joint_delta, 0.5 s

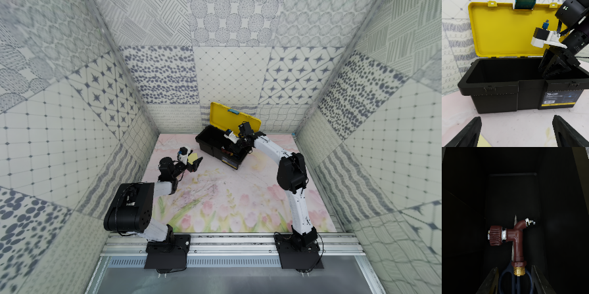R joints 23 134 118 -39 -20 -26, 517 -13 111, 35 53 -77, 83 -56 -2, 36. L joints 0 92 30 55 39 5, 405 202 173, 77 -63 -10, -63 -78 1, 79. Camera -44 61 802, 63 -1 -78, -1 -100 1

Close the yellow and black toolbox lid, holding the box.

R449329354561444497464 L445525486541433495501
